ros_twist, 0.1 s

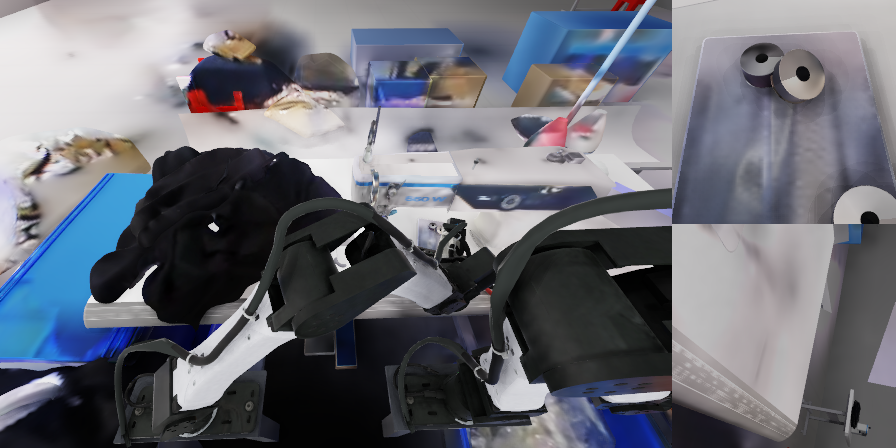R 119 -501 108, 74 -59 -32, 24 -20 95, 91. L 294 -263 13, 83 -23 -52, -28 -96 -1, 86. Camera -68 -5 562, 65 -3 -76, -4 -100 0

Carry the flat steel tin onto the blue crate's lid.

right_twist: {linear: {x: 0.000, y: 0.000, z: 0.000}, angular: {x: 0.00, y: 0.00, z: 0.00}}
right_gripper: {position: 0.092}
left_twist: {linear: {x: -0.065, y: 0.025, z: 0.017}, angular: {x: 0.03, y: -0.02, z: -0.44}}
left_gripper: {position: 0.069}
